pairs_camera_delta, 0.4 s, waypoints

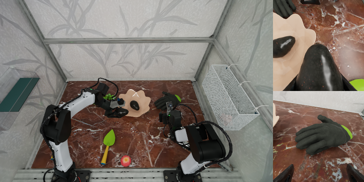R 219 144 952, 1 -40 92, 99 -13 -7, 94. L -105 140 884, 72 51 47, -8 74 -67, 59. Camera 886, -1 -64 -76

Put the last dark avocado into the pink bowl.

R: position x=+0 y=+0 z=+0 | L: position x=-3 y=-20 z=-5 rotation rx=+0.7 ry=+5.3 rz=-3.3 grip=-21
